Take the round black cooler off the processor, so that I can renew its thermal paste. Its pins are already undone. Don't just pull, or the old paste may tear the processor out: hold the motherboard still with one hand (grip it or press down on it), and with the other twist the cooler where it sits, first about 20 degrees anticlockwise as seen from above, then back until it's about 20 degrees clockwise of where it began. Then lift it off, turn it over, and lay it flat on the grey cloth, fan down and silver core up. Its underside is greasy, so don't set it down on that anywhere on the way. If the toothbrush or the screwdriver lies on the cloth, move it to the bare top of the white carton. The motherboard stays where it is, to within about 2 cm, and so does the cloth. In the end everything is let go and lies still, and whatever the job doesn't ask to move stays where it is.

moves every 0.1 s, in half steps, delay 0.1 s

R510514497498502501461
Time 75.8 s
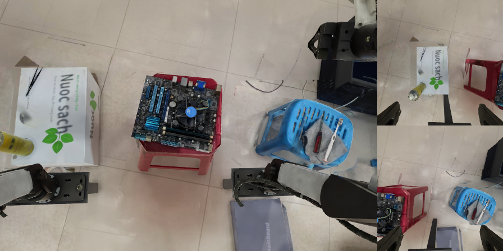C575 R587609323500589546600499502093 L409607316498588547600501503093

R518528495494502501461
R539562489488504502481
R559586487486506503500
R573608485482506505500
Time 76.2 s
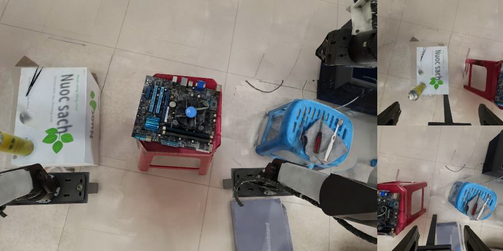C575 R591617321501592539600500498055 L409607316498588547600501503093

R576612485484504504500
R577612492486502503500
R579620495484502504500
R581622496482502505500
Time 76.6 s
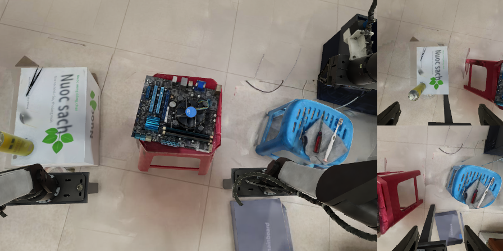C575 R604638316500597525599502490055 L409607316498588547600501503093

R586624496481504503500
R587624493482504500500
R589626490481504498500
R592626486479504499500
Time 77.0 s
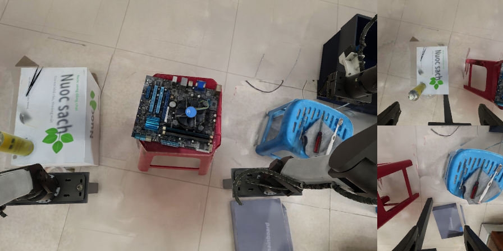C575 R618662312496600509598505483055 L409607316498588547600501503093

R594626485479506499500
R592628477478506500500
R590628474475506499500
R588622470475506499500
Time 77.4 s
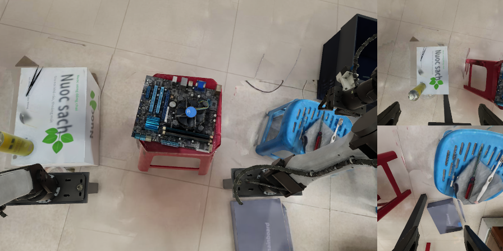C575 R632684308493600495597505476055 L409607316498588547600501503093

R589616472477506499500
R583600473480506497500
R573590471481504498500
R557570475484502499500
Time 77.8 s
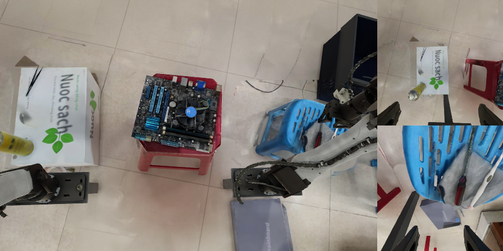C575 R643702304492599485596503471055 L409607316498588547600501503093

R544558477485502501500
R528540481488500502500
R519528484490500503500
R507514487493500504500
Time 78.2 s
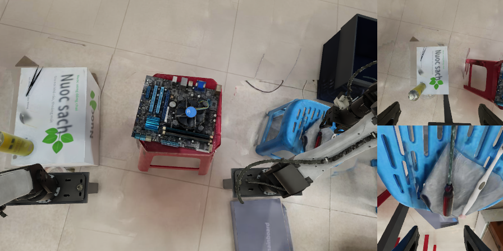C575 R650711302493598479595501469055 L409607316498588547600501503093

R502506490493498504500
R498504492496498505500
R495504491496498505500
R495504491496498505500
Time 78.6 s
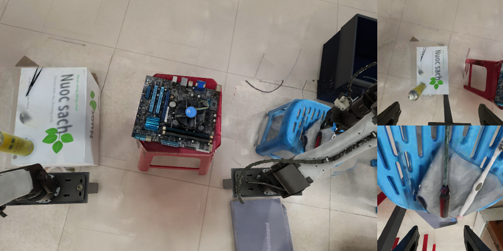C575 R651712301494597479595499469055 L409607316498588547600501503093

R495504491496500505500
R494504492496500505500
R494502492497500506500
R494500492
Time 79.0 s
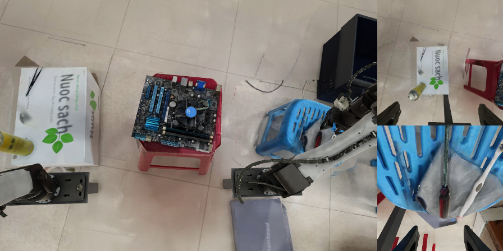C575 R651712301493597478595500469055 L409607316498588547600501503093

R495498496
R496498497
hold
hold
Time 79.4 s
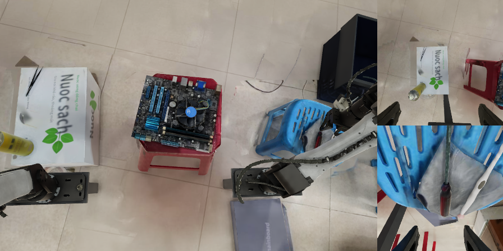C575 R650712300491597476595501469055 L409607316498588547600501503093

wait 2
R502508499
R504516498
R507538492
R512558489501502497500
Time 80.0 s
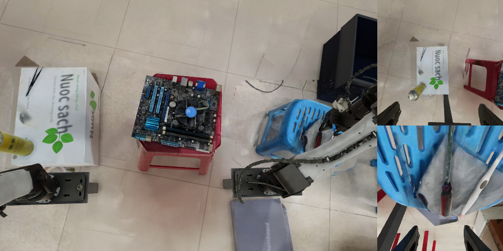C575 R650714299490596476595502469055 L409607316498588547600501503093

R516568492
R518568495502504495500
R517556502503502494500
R518546509505500493500
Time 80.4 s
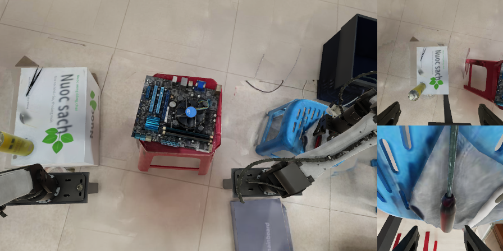C575 R650724297488596475595504468055 L409607316498588547600501503093

R517534507505500493500
R515528508505500493500
R513522507503500494500
R512516505502500495500
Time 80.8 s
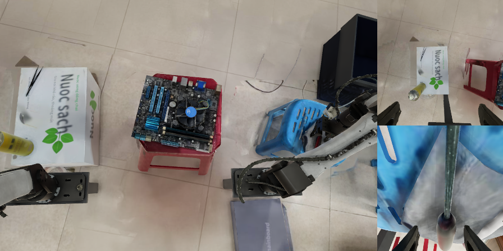C575 R651729297489596475595503468055 L409607316498588547600501503093

R509510504502500495460
R509506504503500496460
R506504503503500496464
R506504503503500496478
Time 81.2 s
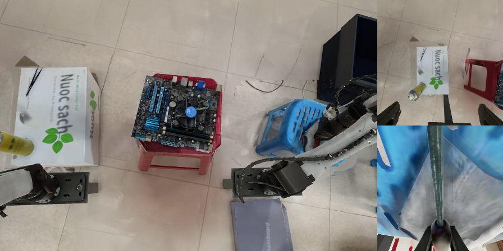C575 R651730297490596476595502468022 L409607316498588547600501503093

R506504503503500496478
R505504502503500496478
R505504502
R505504502
R503504501
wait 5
R503490501 L506502499500500500467
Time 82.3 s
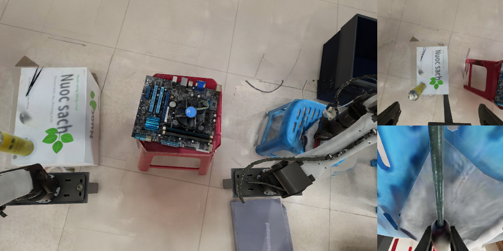C575 R651730298490597476595502468022 L409607316498588547600501503093

R503478501 L512504498502502499467
R499444503 L527512495504504500482
R496410505 L539516493508504498500
R479374520 L559518492515506499500
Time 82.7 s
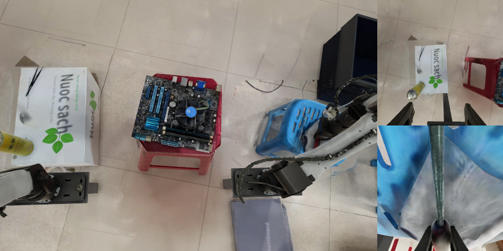C575 R650728297490597476595502468022 L413611314500589546600500499061

R464350535503502496490 L567516495521504498500
R433346548504504498490 L575520497523504497500
R402354558 L575520502525502496500
R380362560501506506490 L575520506525500496500
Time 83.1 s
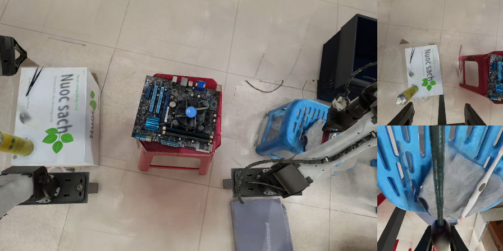C575 R648710303496598479595498469022 L425615311505586550600500491061

R375364558501510506490 L576522508526500493500
R374362552501512506490 L576520508526498493500
R377360550503514505490 L576518508528496492500
R378360547501514506490 L577516510528496492500
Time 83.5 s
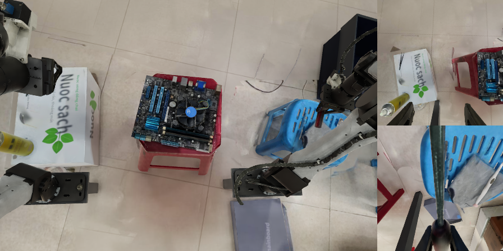C575 R632692315497598482596498471022 L440622308510583555599499483061

R382358550503514505490 L575516511529496492500
R382358550502514504490 L575516511528494490500
R376360544502516504490 L578514511528494490500
R363378523502516504490 L580512510529494487500
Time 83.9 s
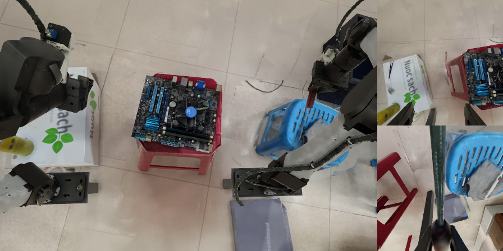C575 R615675327497599486595498470022 L454629305515578561597500476061

R354396506500516504490 L581514512529496487500
R340420482500516504490 L582518511528496488500
R334434476501516502490 L584518510526496489500
R330446469503516501490 L588516509527498486500
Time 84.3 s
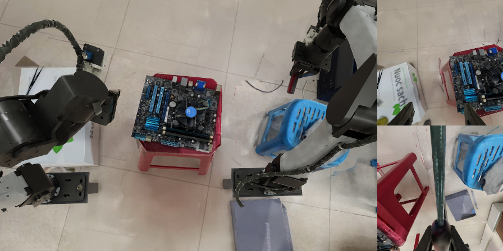C575 R593663332497599488595499469022 L468635303520572567595501470061

R330456464503516501490 L588516509527498486500
R335462464503518501490 L585514508526498484500
R338462467503520501490 L585512508526498484500
R339462468503522501490 L578510507524498485500
